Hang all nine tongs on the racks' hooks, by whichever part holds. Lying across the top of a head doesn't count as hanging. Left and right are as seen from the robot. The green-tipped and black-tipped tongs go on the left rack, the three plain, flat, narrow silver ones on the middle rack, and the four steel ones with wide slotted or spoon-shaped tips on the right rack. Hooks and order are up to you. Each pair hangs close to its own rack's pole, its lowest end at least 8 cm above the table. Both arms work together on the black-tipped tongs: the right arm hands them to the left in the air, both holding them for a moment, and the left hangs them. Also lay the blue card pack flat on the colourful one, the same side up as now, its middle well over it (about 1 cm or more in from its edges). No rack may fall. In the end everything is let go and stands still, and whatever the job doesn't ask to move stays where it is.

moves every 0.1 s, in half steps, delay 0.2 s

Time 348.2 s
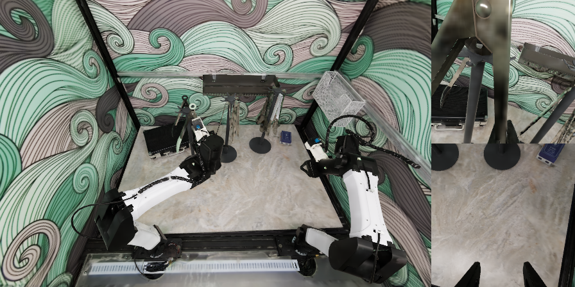C549 R599659355484583553596500528044 L487626382477505597594474524006

L499456496515502489496
L499456496515502489495
L499458496512502489495
L499460496512502489495
L499462496512502489495
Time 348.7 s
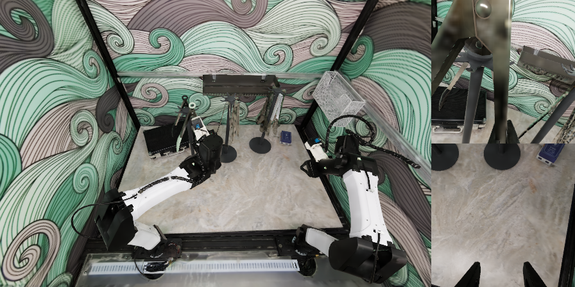C549 R599659355484583553596500528044 L487625382477504597593473523006

L499460496512502489496
L499460496512502489495
L499462496512502489495
L499462496512502489495
L499460496512502489495
L499462496512502489495
L499462496512502489495
L499462496512502489495
L499462496512502489495
L499462496512502489495
L499462496510502491495
L499466496509500492495
L496472496507500493495
L496476496506500495495
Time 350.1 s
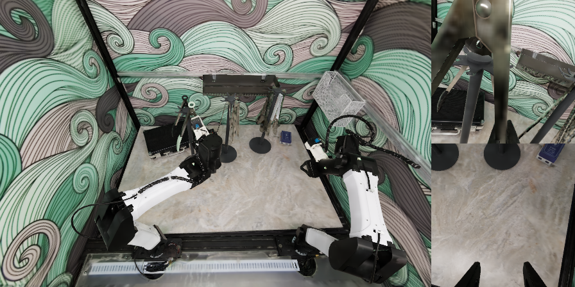C549 R599659355484583553596500528044 L487623382477502597593470523006

L497480494
L496480496
L496482496
L494486500
L490492504504500496495
L486498508504498496495
L485504514
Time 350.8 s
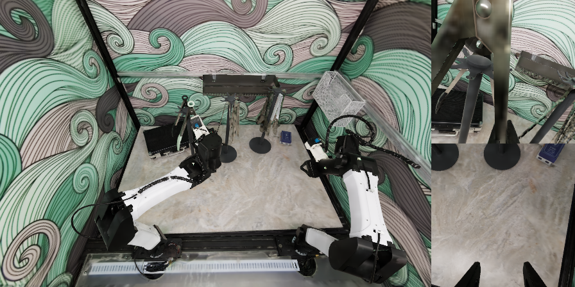C549 R599659355484583553596500528044 L486622383476501597592469523006

L489508518
L493512522
L497514530
L501518534
L504526531
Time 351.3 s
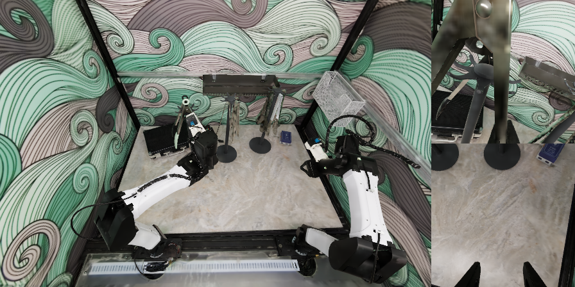C549 R599659355484583553596500528044 L482622386474500597591466524006

L506530527
L506532519501506499495
L507538513
L507538507
L507532507
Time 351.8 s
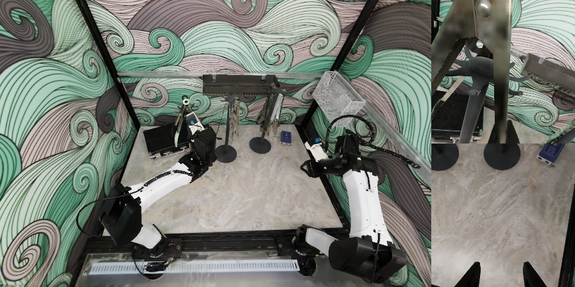C549 R599659355484583553596500528044 L482627391475500597591467524006

L504524504
L504522504
L503524506
L503528506
L503528506
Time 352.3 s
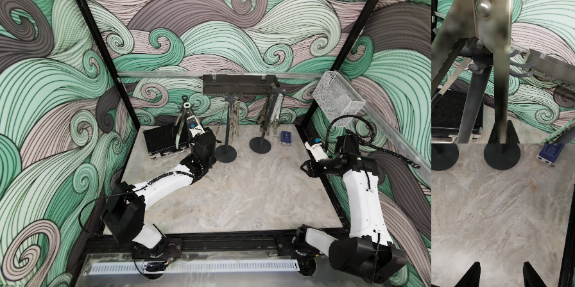C549 R599659355484583553596500528044 L482630392475500597591466523006

L504522504
L504514502
L504510502
L503510500
L503512500
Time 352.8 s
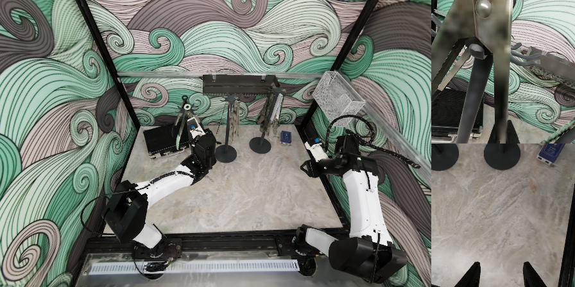C549 R599659355484583553596500528044 L482632392475500597591466523006

L503512500
L503512500
L503512500
L503512500
L504510502
L501508501
L501508501
L501508501
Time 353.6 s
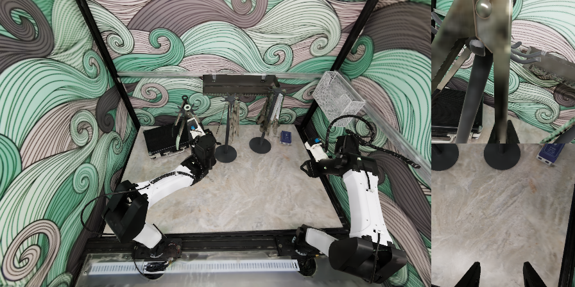C549 R599659355484583553596500528044 L482633392476500597591466522006

L501508501
L501508501
L501508501
L501508501
L501508501
L501508501
L500508500
L500508500
L500506500
L500506500
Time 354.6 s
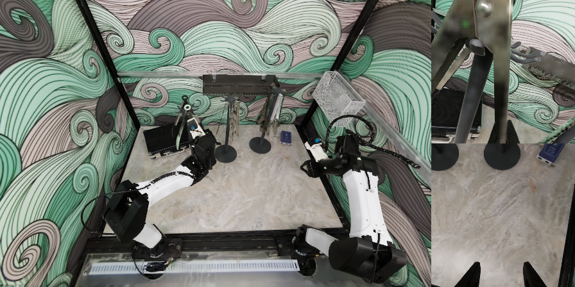C549 R599659355484583553596500528044 L483633392476499597591465522006

L500508500
L500506500
L500508503
L498508507
L498510507
L498510507
L500506503
hold
L502502496499500501531
L500500492499498501531
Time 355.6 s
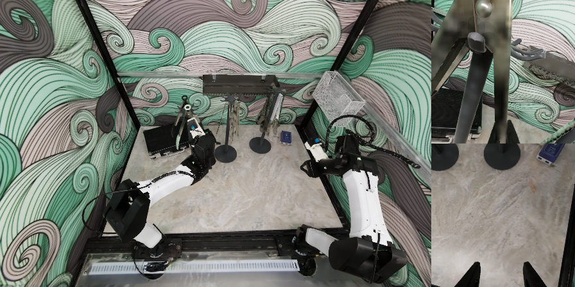C549 R599659355484583553596500528044 L482634393477499597592466522006

L500500492499498501522
L499496493
L501496475
L508496455
L513492431
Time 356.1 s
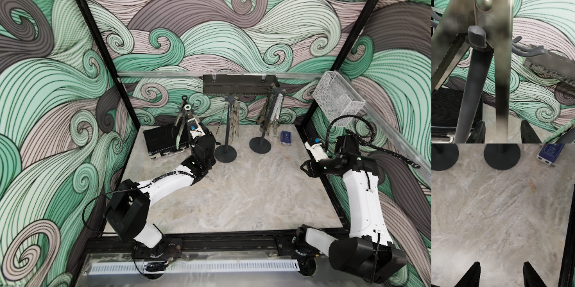C549 R599659355484583553596500528044 L483635393477500597592467522036

L508478420503496497500
L496468422506494495500
L485468446506490495500
L483476455504490496500
L488482460503490497500
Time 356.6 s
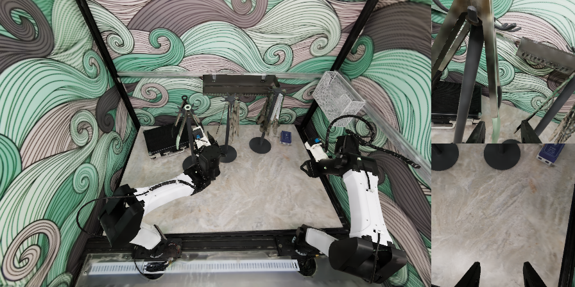C549 R599659355484583553596500528044 L488636381480501598593468519036

L490482457503492497500
L489478461504494496500
L484476465504492496500
L483476472504494496500
L486476472504494496500
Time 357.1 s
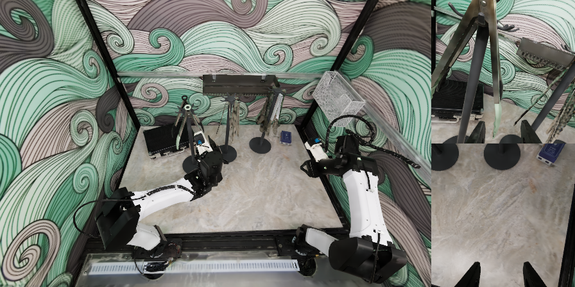C549 R599659355484583553596500528044 L489637376479501598593469520036

L487476474503494494500
L490476471503494494500
L487478474503494494500
L485478478505494493500
L484478485505494493500
